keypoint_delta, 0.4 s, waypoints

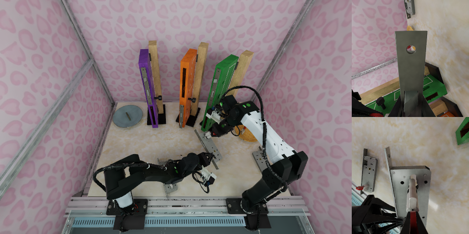R 196 658 410, -39 92 7, 81 30 50, 6. L 180 734 325, 80 30 52, -40 91 9, 20. Camera 883, 0 78 63, 100 0 0

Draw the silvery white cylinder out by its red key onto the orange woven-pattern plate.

R501495502501500508491496503 L500501500507483498491519502
